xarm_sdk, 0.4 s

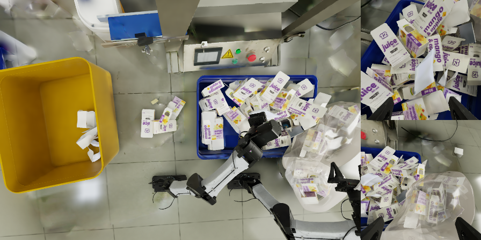R 218 -459 415, 75 -18 -64, -6 -98 20, 95. L 379 -209 257, 29 -64 -72, -93 -37 -4, 74. Camera 476 221 1063, -11 -6 -99, 0 -100 6
right.set_servo_cartesian([218.0, -459.2, 415.1, 162.9, -48.0, 9.3])
right.set_gripper_position(850)
left.set_servo_cartesian([378.9, -208.8, 257.3, -176.6, -44.2, -70.5])
left.set_gripper_position(665)

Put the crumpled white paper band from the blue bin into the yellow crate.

right.set_servo_cartesian([218.1, -459.0, 415.1, 162.9, -48.0, 9.2])
left.set_servo_cartesian([376.2, -208.4, 239.0, -178.6, -41.6, -70.3])
left.set_gripper_position(670)
